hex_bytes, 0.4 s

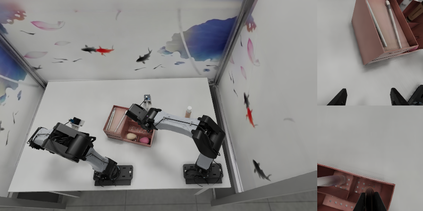R -69 851 460, -2 77 64, 100 0 2, 14. L -372 876 346, 60 64 47, 79 -38 -49, 60. Camera 990, -2 85 52, 100 2 0

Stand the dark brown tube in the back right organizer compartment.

7B47FD85B800800800E518008008008008008005D4
